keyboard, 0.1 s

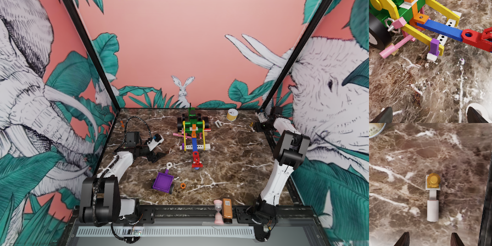R 520 819 633, -7 87 48, 99 -2 17, 41. L -119 754 424, 73 56 40, 48 0 -88, 76. Camera 880, 1 77 63, 100 -2 0

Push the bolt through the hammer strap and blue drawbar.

R> x1
